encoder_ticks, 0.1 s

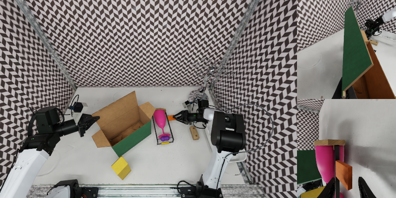R joints -11 118 70 -28 -61 0, 410 -230 49, 27 83 -48, 10 -52 -85, 39. L joints 5 56 48 -24 55 25, 282 195 265, 55 -78 -31, -80 -60 7, 4. Camera -42 -53 797, 64 0 -77, 0 -100 -1
1928,3392,2848,1731,1357,2053,39,2109,2690,2597,1772,2675,2327,4

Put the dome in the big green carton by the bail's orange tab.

1946,3396,2835,1774,1349,2092,40,2110,2682,2599,1793,2677,2324,0
